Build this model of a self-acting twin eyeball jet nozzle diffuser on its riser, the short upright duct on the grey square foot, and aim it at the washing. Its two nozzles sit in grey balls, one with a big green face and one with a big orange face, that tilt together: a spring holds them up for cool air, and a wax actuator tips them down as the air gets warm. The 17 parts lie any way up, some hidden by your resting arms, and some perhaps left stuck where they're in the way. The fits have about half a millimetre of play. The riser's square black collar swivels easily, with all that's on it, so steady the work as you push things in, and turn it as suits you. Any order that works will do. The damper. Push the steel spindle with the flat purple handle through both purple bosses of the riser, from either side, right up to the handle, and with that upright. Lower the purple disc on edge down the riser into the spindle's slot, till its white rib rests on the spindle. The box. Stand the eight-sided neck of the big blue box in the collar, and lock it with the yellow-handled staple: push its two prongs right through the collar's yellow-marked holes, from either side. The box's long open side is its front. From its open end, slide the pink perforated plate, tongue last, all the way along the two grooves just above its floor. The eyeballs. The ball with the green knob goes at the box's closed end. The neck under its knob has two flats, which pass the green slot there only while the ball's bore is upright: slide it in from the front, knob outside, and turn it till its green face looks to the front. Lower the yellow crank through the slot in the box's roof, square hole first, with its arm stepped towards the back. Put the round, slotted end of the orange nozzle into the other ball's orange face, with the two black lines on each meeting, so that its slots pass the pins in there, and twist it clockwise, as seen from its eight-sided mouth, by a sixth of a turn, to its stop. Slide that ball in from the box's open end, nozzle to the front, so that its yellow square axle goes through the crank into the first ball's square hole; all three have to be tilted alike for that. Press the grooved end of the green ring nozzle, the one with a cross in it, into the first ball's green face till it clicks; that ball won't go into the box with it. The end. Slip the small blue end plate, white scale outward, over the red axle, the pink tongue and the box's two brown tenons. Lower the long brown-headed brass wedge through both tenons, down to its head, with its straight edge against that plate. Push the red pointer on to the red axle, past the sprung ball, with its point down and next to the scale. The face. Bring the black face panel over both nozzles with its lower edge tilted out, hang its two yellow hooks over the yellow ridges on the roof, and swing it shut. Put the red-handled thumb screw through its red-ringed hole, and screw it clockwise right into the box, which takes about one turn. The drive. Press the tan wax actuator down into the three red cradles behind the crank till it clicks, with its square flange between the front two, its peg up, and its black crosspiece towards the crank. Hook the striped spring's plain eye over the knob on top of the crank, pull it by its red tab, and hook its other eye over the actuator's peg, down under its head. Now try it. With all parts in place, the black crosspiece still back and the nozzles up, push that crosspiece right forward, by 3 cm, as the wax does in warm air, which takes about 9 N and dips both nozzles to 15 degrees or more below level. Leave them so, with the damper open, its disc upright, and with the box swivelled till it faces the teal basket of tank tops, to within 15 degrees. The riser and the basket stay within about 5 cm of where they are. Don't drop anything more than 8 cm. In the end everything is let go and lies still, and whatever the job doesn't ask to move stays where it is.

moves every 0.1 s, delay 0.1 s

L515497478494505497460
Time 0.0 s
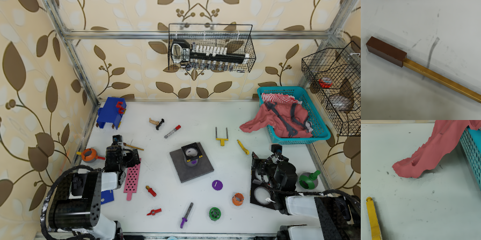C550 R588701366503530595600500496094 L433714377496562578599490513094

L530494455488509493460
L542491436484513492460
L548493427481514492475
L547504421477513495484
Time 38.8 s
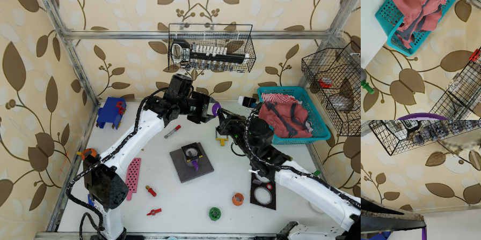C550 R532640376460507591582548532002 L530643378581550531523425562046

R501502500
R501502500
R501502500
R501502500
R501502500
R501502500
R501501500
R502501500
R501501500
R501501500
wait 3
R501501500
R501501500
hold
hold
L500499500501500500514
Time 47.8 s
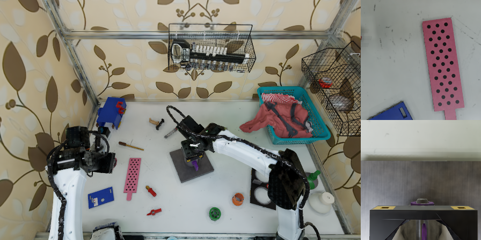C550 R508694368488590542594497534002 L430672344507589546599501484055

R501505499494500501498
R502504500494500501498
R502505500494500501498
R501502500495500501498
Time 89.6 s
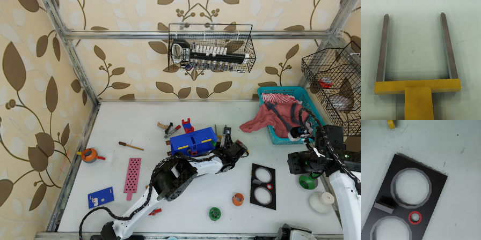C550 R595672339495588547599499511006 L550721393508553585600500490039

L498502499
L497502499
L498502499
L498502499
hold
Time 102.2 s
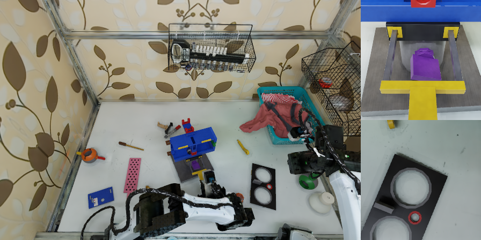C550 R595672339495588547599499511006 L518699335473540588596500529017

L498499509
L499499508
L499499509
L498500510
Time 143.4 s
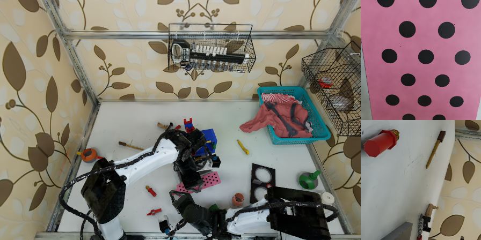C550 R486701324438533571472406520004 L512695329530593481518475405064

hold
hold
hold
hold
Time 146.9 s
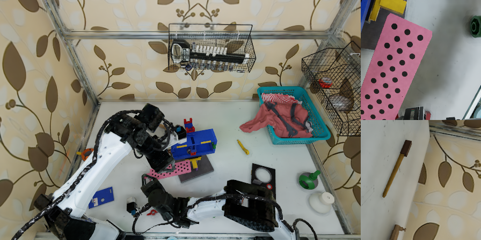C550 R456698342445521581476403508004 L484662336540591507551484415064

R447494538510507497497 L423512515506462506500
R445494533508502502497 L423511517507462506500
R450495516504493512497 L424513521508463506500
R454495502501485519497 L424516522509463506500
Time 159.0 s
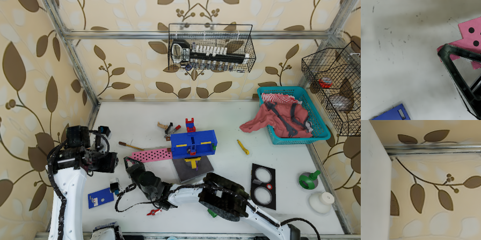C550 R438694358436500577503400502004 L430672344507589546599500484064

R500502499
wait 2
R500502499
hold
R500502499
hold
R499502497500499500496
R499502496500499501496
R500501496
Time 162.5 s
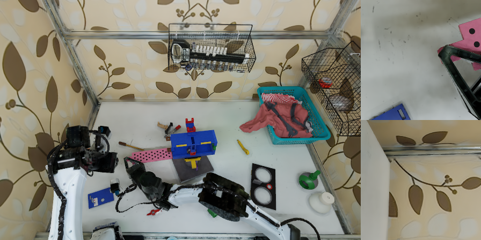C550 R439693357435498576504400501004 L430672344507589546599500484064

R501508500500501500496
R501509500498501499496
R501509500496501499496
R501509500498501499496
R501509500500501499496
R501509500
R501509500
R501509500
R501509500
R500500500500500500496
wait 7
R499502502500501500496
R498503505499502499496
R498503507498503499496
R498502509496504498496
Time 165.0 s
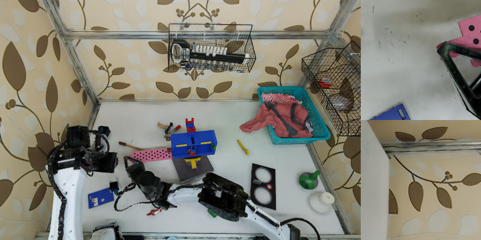C550 R438693359437499578504400501004 L430672344507589546599500484064

R499501504502501500496
R499500504499501500496
R498499504
R498499504
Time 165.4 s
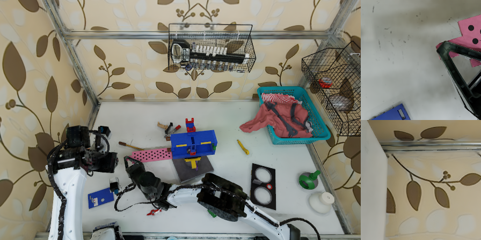C550 R438694359437498578503400499004 L430672344507589546599500484064

R499499504
R499499504
R500500500500500500496
hold
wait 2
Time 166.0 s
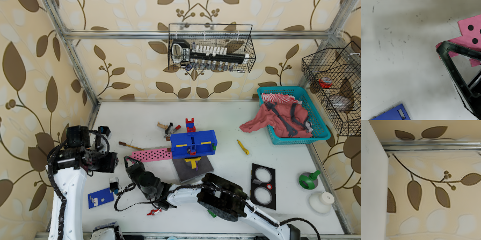C550 R438694359437498578503400500004 L430672344507589546599500484064

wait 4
R499502501
R499504502499500501496
R499504504500500502496
R499504505502501502496
R499504505500501502496
R499506504498500500496
R499507503496499499496
R499507503494499499496
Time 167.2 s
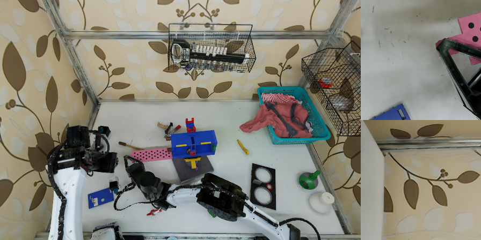C550 R438693359438496579505400498004 L430672344507589546599500484064

R500507503496500499496
R500506502498499500496
R499505501
R499505501
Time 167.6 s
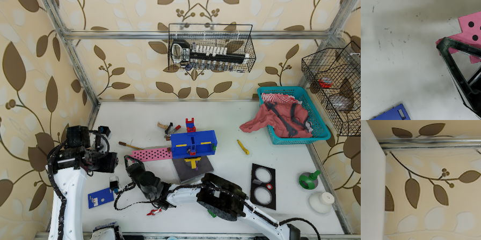C550 R439694360439497579504400499004 L430672344507589546599500484064

R499505501
R499505501
R500500500500500500496
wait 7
R500503500
R499506501498499500496
R499507501
R500508501496499500496
R500510501495499500496
R500510502496499500496
R499510501498499500496
R499510500500499500496
R499510500501499500496
R499510500499499500496
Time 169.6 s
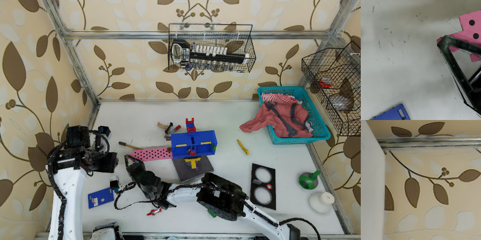C550 R439693360439496579505400498004 L430672344507589546599500484064

R499511500497499499496
R499512500497499498496
R499512500497499498496
R499512500497499498496
R499512500497499498496
R500500500500500500496
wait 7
R502501500
R504502500499500499496
R506502500
R507503500
R509503500498500498496
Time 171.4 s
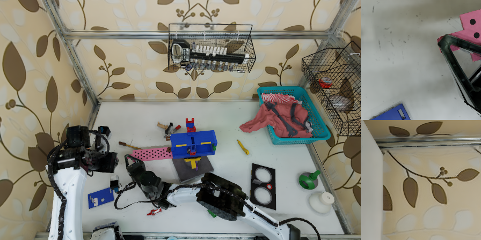C550 R439693360439495579505400498004 L430672344507589546599500484064

R510503501
R510501502497501499497
R509498502
R506495500
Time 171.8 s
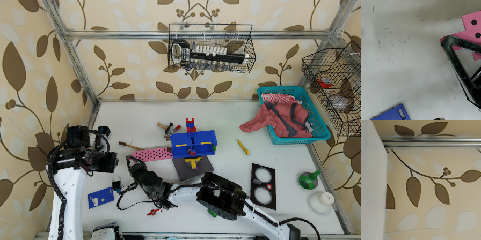C550 R440696361438497579502400498004 L430672344507589546599500484064

R504493497
R503493495498499502496
R502493495498499502496
R501493496498499502496
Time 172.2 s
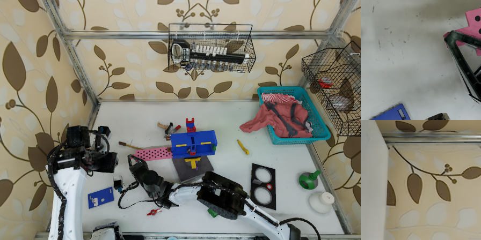C550 R442696362439498579502400498004 L430672344507589546599500484064

R499494496
R499496497
R500498498
hold
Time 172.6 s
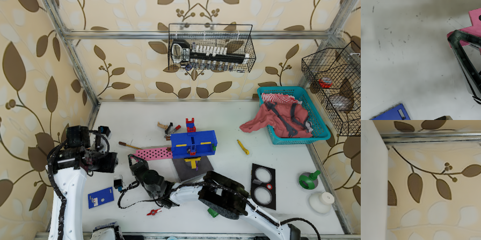C550 R442695362439498579504400500004 L430672344507589546599500484064

R504500500
R508500500
R511501500500499500497
R512499500
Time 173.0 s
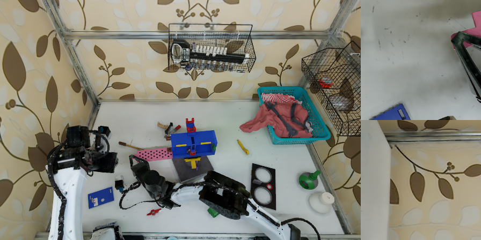C550 R444696361439499579502400501004 L430672344507589546599500484064

R516497502500499503497
R520495504500499504496
R522495505500499505496
R522494504501499505496
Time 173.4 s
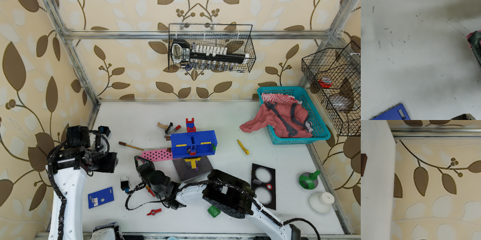C550 R450697361439502579500400502004 L430672344507589546599500484064

R522494504501499505496
R528495509501501505496
R534495517501505505496
R540494524501508505496
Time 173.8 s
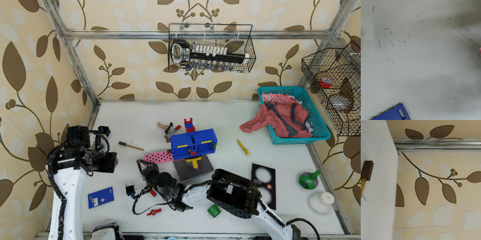C550 R452697355431502573500400502004 L430672344507589546599500484064

R545494530501511505496
R549494535501513505496
R550494539501515505497
R549494539501516505497
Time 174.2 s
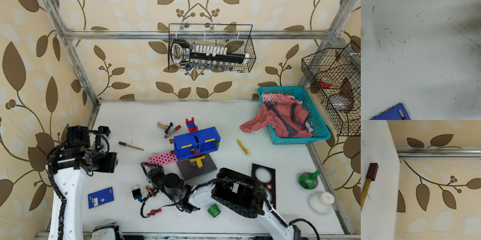C550 R457697353427502569499400503004 L430672344507589546599500484064

R544494538502516505497
R539494535502516505497
R533494533502515505497
R530495530501515505497
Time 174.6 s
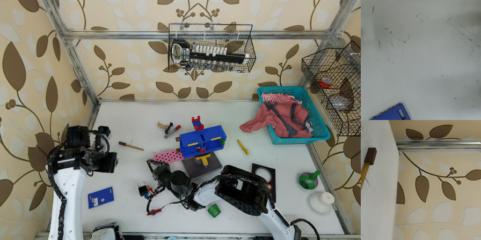C550 R462696355428502569500400503004 L430672344507589546599500484064

R528495530501515504497
R528496530501515504497
R528496530501515504497
R528496530501515504497
R528496530501515504497
R528496530501515504497
R530496532501516504497
R532496533501517504497
R532496533501517504497
R532496533501517504497
R532496533501517504497
R532496533501517504497
R532496533501517504497
R532496533501517504497
R532496533501517504497
R532496533501517504497
R530496532501516504497
R528496531501515504497
R530496532501516504497
R532496533501517504497
R532496533501517504497
R531496533501517504497
R531496533501517504497
R531496533501517504497
R531496533501517504497
R531496534501517504497
R531496533501517504497
R531496533501517504497
R529498530501515503497
R528500527500514502497
R526501524500512502497
R524502521499511501497
R521503519499510501497
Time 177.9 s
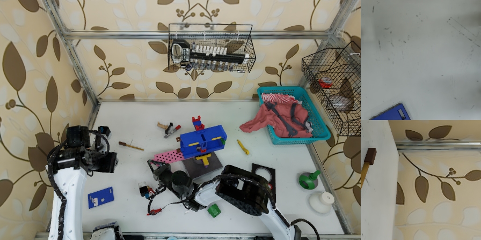C550 R463696355427502569500400503004 L430672344507589546599500484064

R519504518499509501497
R519504520499511501497
R519504522499512501497
R519504521499511500497
R519505520499511500497
R519504520499511500497
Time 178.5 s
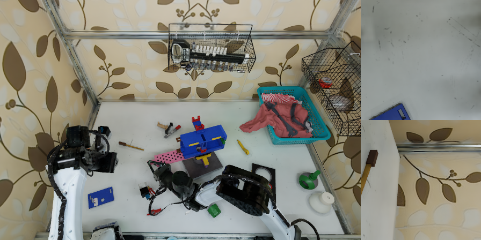C550 R463696354427502568500400503004 L430672344507589546599500484064

R519504520499511501497
R519504520499511501497
R519503520499511501497
R519503520499511501497
R519504520499511501497
R519504520500511501497
R519503520500511501497
R519503520500511501497
R519503520500511501497
R519503520500511501497
R519504520500511501497
R522505519499511501497
R525506518498511500497
R526506517499510500497
R525506518500510500497
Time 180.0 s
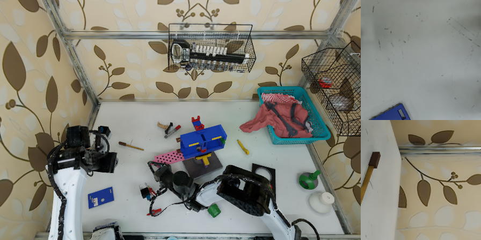C550 R463697353425503566499400504004 L430672344507589546599500484064

R523505525499515501497
R522505531497518501497
R522506531497518499497
R522508530497517498497
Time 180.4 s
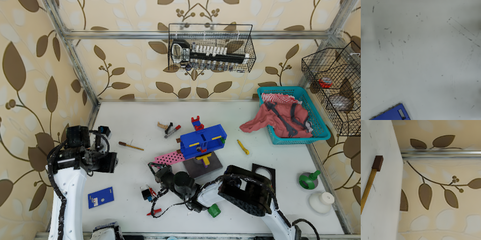C550 R464697352424504565498400504004 L430672344507589546599500484064

R523507528498516499497
R523506526499515500497
R523501526501515503497
R523498527502515506497
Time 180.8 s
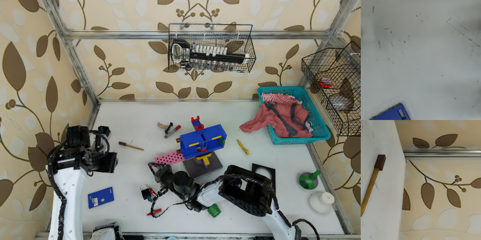C550 R463697352425505565498400505004 L430672344507589546599500484064

R523500527501515504497
R523504526500515501497
R523505526500515501497
R523505526500515501497
R523504527500515501497
R523504526500515501497
R523504526500515501497
R523504527500515501497
R523504526500515501497
R523504526500515501497
R523504526500515501497
R523505526500515501497
R523503529501516502497
R523501531502517503497
R523501531501517503497
R524499534502518503497
R524497536503519504497
R524497536503519504497
R524495538503520505497
R524493541504520506497
R524493541504520506497
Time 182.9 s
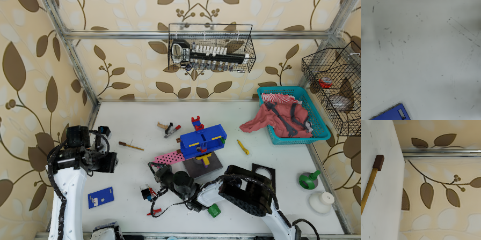C550 R463697353425505566499400506004 L430672344507589546599500484064

R526494543504521505497
R529494544504522505497
R529495543504522505497
R528495543504522505497
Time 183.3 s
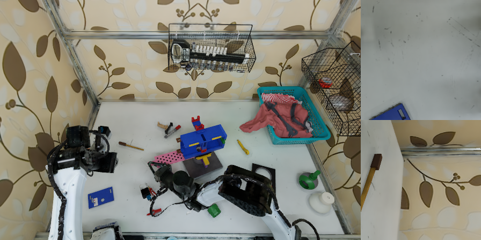C550 R463696353425504566500400506004 L430672344507589546599500484064

R528496542504521504497
R528496541505521504497
R527496540505521504497
R527496540505521504497
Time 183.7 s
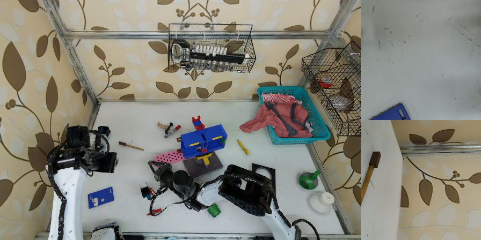C550 R464696354426504567500400506004 L430672344507589546599500484064

R527496540505521504497
R528496540504520504497
R528496539504520504497
R526496538505519504497
R524496536505518504497
R526496538505519504497
R528496539504520504497
R528496539504520504497
R528497539504520504497
R528496539505520504497
R528496539504520504497
R528496539504520504497
R528497539504520504497
R528496539504520504497
R528496539504520504497
R527498536504519503497
R526499533503517503497
R525501529502515502497
R524502526501514502497
R523503523500512501497
R522505520499511501497
R521506517499509500497
R521506515499508500497
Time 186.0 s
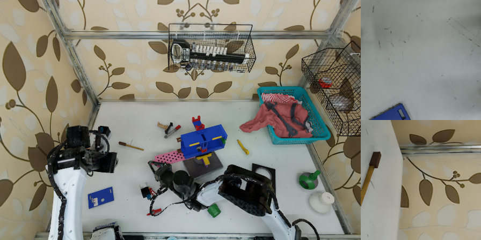C550 R464696353425504566500400506004 L430672344507589546599500484064

R520506519498510500497
R518505524497513500497
R518505524498513500497
R519505522499512501497
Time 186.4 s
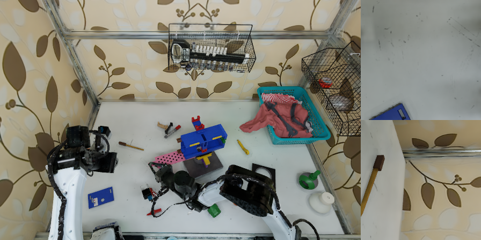C550 R464697352424505565499400507004 L430672344507589546599500484064

R519504522499512501497
R519504522499512502497
R519504522499512502497
R519504523499512502497
R519504523499512502497
R519504522499512502497
R519504523499512502497
R519504522499512502497
R519504522499512502497
R519504522499512502497
R519504522499512502497
R519504522499512502497
R522505521499512500497
R526507520499512499497
R526507518499511499497
R526506518500510500497
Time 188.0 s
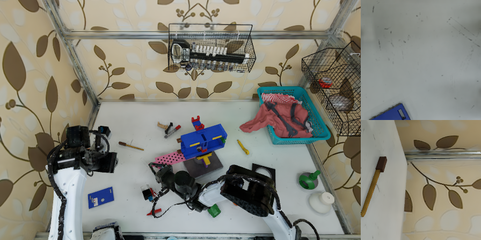C550 R464697351423506564498400507004 L430672344507589546599500484064

R524506525499514500497
R522505531498518500497
R522507532498518499497
R522509532497518498497
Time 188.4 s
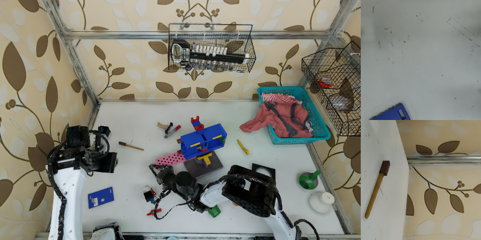C550 R465697350422507562497400508004 L430672344507589546599500484064

R523508530498517499497
R523507528499516499497
R523502529500516502497
R522498529502516505497
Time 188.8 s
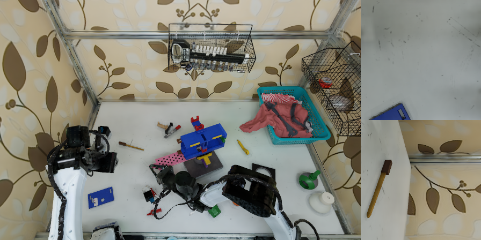C550 R465697350422508562497400508004 L430672344507589546599500484064

R522501529501516503497
R523504529500516501497
R523505528500516501497
R523504528500516501497
R523505528500516501497
R523504529500516501497
R523504529500516501497
R522505528500516501497
R523505528500516501497
R523505528500516501497
R523505529500516501497
R523504528500516501497
R525507526499515500497
R528508524498513499497
R528508521499512499497
R528508520500511500497
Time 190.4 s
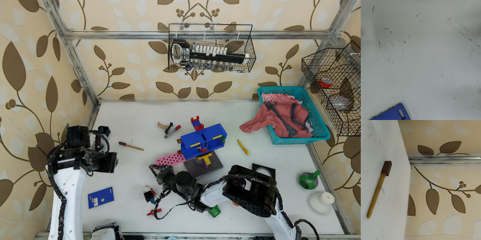C550 R465697349421508561496400509004 L430672344507589546599500484064

R526507528499515500497
R524508534498519499497
R524509535497519498497
R524511534497519497497
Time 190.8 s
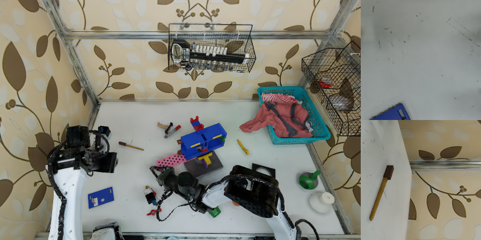C550 R466697348420509559496401509004 L430672344507589546599500484064

R524510532498518497497
R525509531499517498497
R524505532500517501497
R524501532501518504497
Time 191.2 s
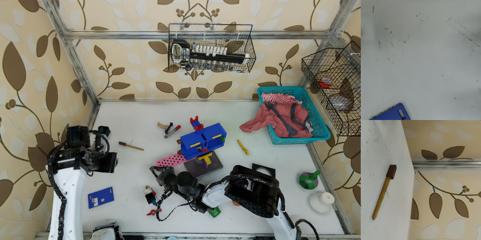C550 R466698348420510559495401510004 L430672344507589546599500484064

R524503532501517502497
R524506532500517500497
R524507531500517500497
R524507531500517500497
R524507531500517500497
R524507531500517500497
R524507532500517500497
R524507531500517500497
R524507531500517500497
R524507531500517500497
R524507531500517500497
R524507531500517500497
R521506527500515500497
R517505522500512500497
R514504518500510500497
R511503514500507500497
R507502510500505500497
R504502505500503500497
R501502503501501501497
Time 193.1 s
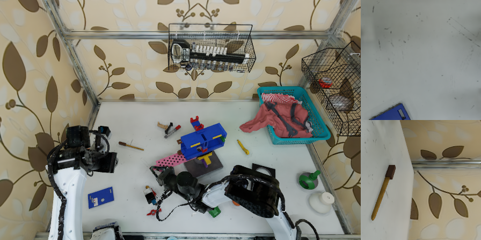C550 R466697348420510559495401510004 L430672344507589546599500484064

R498502500502500502497
R495503498504499504497
R492504497506498506497
R488505496507498508497
R485507495508497509497
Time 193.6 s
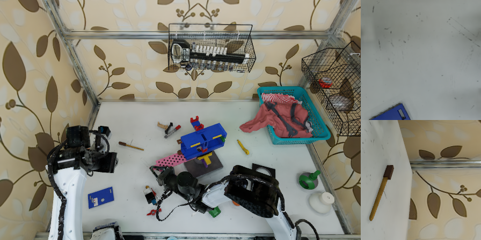C550 R465697348420507560497400509004 L430672344507589546599500484064

R479509493506497507497
R474511489503497505497
R471513486501497502496
R470515485499497501496
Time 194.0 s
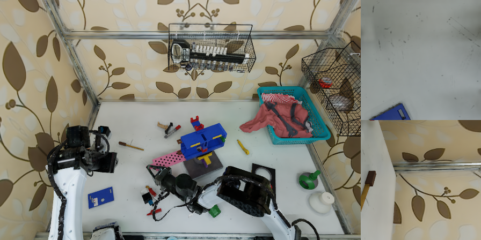C550 R462695348420498560503400502004 L430672344507589546599500484064

R470516486499497500496
R470517486499497499496
R469518485500497499496
R469519485500497498496
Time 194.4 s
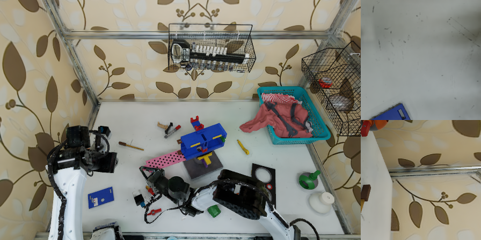C550 R455693346420496560506400502004 L430672344507589546599500484064

R472516486500497498496
R477513488499497497496
R482508490499497497496
R485503490500497497496
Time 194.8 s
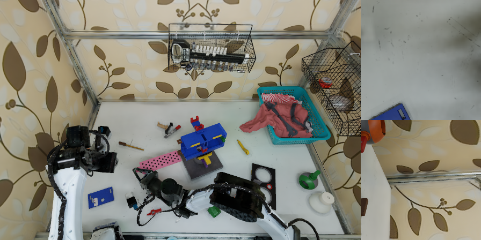C550 R449692344420496560506400501004 L430672344507589546599500484064

R489505493499497498496
R492510494497498497496
R493514495496498497496
R493517495496498497496
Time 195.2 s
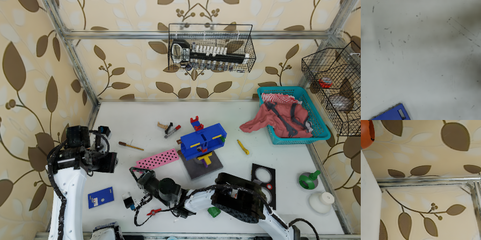C550 R447688343420494559506400498004 L430672344507589546599500484064

R493518495495498498496
R493519495495498498496
R493518495495498498496
R493518495495498498496
